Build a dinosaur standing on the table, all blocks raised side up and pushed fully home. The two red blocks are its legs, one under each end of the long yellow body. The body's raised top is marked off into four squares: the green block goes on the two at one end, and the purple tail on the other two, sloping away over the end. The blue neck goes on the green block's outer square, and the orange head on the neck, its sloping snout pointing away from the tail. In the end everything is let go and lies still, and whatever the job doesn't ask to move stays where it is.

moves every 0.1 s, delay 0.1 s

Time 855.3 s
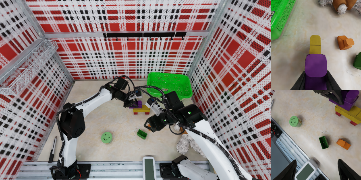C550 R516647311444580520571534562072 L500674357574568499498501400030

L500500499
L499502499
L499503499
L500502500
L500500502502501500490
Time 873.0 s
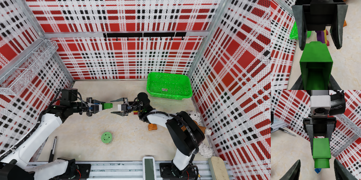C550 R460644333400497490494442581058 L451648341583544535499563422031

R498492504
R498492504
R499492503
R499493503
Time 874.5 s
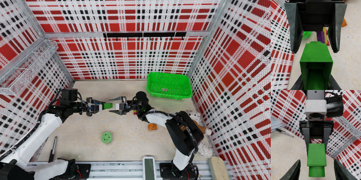C550 R458641334400496491495440580058 L451648341583544535499563422031

R492501499
R491501499
R493501499
R495501499499499500483
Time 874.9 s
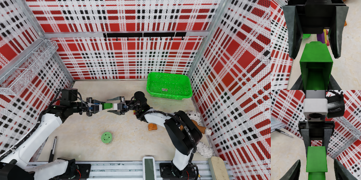C550 R455641334400496491495440580058 L451648341583544535499563422031

R498501500499500500483
R499501500499500500490
hold
hold
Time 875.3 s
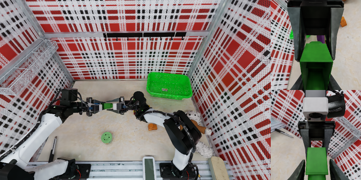C550 R455641334400496491495440580041 L451648341583544535499563422031

hold
R499501499500499500460
R499500499500499500460
R500500499500500500470
R500500499500500500470
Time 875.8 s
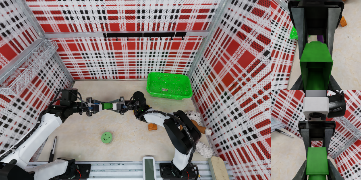C550 R455641334400496491495441580031 L451648341583544535499563422031

R500500499500500500470
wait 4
L500500500500501500516
L500500500500500500516
L495497497500500500515
L490494495
R501500502 L481488490
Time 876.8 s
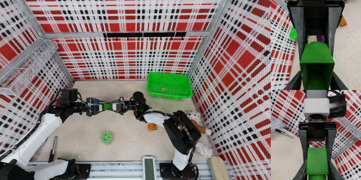C550 R454641334401496491495441580031 L451648341582545535498563422046

R501500502 L474480487
R505500503495501499490 L468470482502502498500
R508501504490502497490 L466464478503503497500
R512502505484504496490 L472471479501502497500
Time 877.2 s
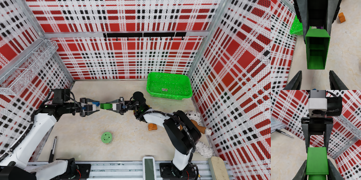C550 R454642334401497491494442581031 L440645340580547537501562421046

R516501505479505494490 L481481481498501496500
R522498506475508494490 L490492489493494494511
R525495507472509493490 L491496499490487493511
R526497506469510493490 L491500508487479492506
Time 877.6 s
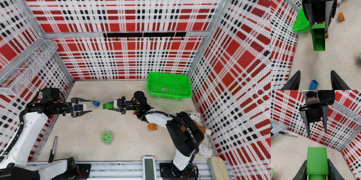C550 R458643335400501496495459591031 L433642337580546539505559420053

R526501507466510493490 L488506515485473492500
R527505507464511492490 L486511522483469493500
R527507507462511492490 L485511526483467493500
R529506506461513493490 L485511529482464493500
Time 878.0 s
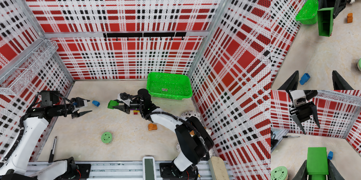C550 R464643338400508505504489599031 L430646339572549549527545415056

R530504505460514494490 L485511530482462492500
R531503506458515494490 L483512532481459492500
R533502507456517494490 L481514534480456492500
R534501508453519495490 L479518537478452491500
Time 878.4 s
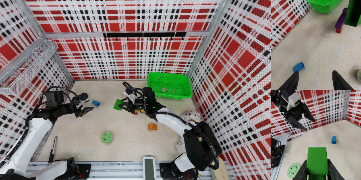C550 R473646341403520514519527594031 L427652344557557559556526421056

R536498508452522495490 L478521539476449491500
R537496507451524496490 L476517541477447491500
R538497506450525496490 L475511542479445492500
R539499506450526497490 L475511540479445492500
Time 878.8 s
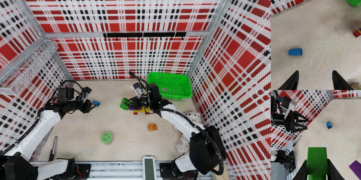C550 R483648346409535523541564565031 L425662352534572560586502449056

R539501504450527497490 L475514536477444492500
R538503503450529497490 L476518532476445492500
R537506503450530497490 L477520529476445492500
R535510503451529497490 L479520523476448493500
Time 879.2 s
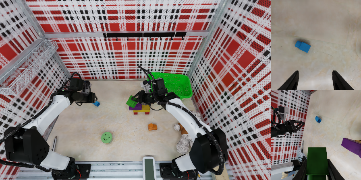C550 R494646350418550528555582517031 L421668363512585551599488497056

R535513503453529497490 L481520519477451493500
R532512501457528498490 L483519514478455494500
R530509499461526498490 L483519510478458495500
R527507498464525498490 L484519507479461496500
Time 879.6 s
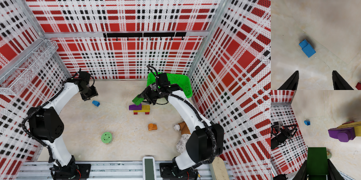C550 R504649354428564526555576466031 L420674373501595533589485542056

R525506499467524498490 L483519504479462497500
R525506499468523498490 L483521499479464497500
R525506499469523497490 L486521495480466497500
R525506499470523497490 L489524489482472497500
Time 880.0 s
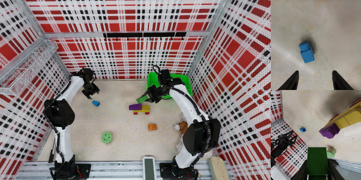C550 R511651356436573522545559433031 L419680379498599516570490571056

R524506498471523497490 L492525486484476498500
R523507496471523497490 L494523486488483499500
R523508497471523497490 L494521491493489500500
R521511496471523496490 L494514495496493501500
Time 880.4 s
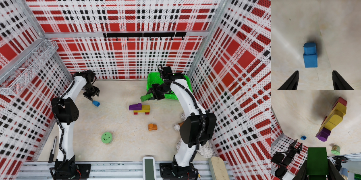C550 R518653359443580517529539413031 L419687378499600503554498584056

R520513496471524496490 L493511496497495501500
R513516493473522496490 L493504499498496501500
R508517491475520496490 L493504498498496501500
R502520490481515497490 L493504497498496501500
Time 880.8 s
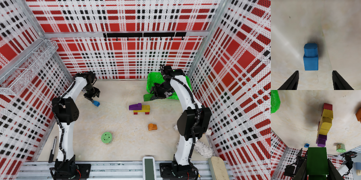C550 R523657361449586509510516402031 L419689378500600501552499585056

R498521492487510498490 L493504497498497501500
R498519492491506500490 L494504497498497501500
R496517493494503500490 L494504496497497501500
R496509495496501501490 L496504496498498501500
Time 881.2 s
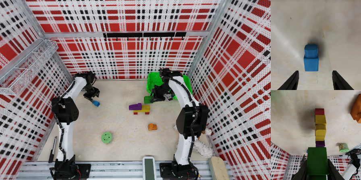C550 R524663360452588504500504400031 L418689378500600501551499586056

R497504496 L498503496
R498502495 L499502497
R498502494
R498502493497500501490
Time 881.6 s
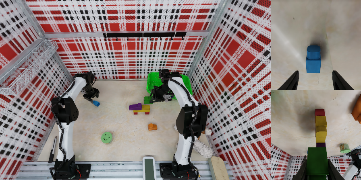C550 R523665360452588505499505400031 L418690377500600500549500587056

R498502493497500501490
R498502493497500501490
R498499495
R498498496
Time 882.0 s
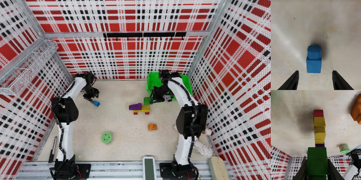C550 R523666359452588503498503400031 L418690377500600499549501587056

R498498496
R499498496
R499498497
R500497498
